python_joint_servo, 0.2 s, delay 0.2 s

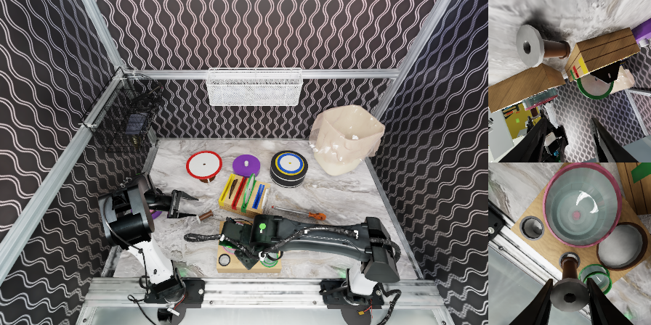R joints 80 102 89 -69 7 33, 90 46 137, 14 12 -98, 71 -70 2, 40. L joints 23 105 64 -82 60 -29, 263 257 120, 8 -90 -43, 92 -9 37, 53. Camera -130 56 870, 63 1 -77, 1 -100 -1
right.servo_j([1.392, 1.785, 1.560, -1.210, 0.122, 0.570])
right.gripper.move(0.040)
left.servo_j([0.409, 1.834, 1.119, -1.431, 1.047, -0.500])
left.gripper.move(0.053)

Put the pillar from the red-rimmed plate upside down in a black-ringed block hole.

right.servo_j([1.384, 1.785, 1.539, -1.191, 0.098, 0.567])
right.gripper.move(0.000)
left.gripper.move(0.054)
